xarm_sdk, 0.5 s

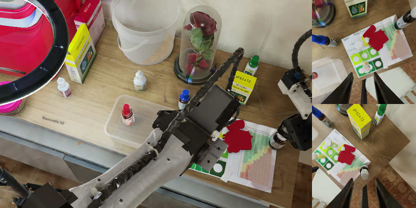R 281 -225 111, 40 12 -91, 29 -96 0, 48. L 284 -37 81, 27 -29 -92, -76 -65 -2, 46. Camera 40 107 777, 45 -8 -89, -17 -99 0
right.set_servo_cartesian([281.0, -225.4, 110.6, -179.9, -24.7, 16.6])
right.set_gripper_position(435)
left.set_servo_cartesian([284.3, -36.5, 80.7, -178.7, -23.6, -50.3])
left.set_gripper_position(421)

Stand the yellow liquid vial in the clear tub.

right.set_servo_cartesian([281.2, -225.3, 110.7, -179.9, -24.7, 16.6])
left.set_servo_cartesian([281.8, -43.9, 86.6, -179.8, -25.3, -51.2])
left.set_gripper_position(425)
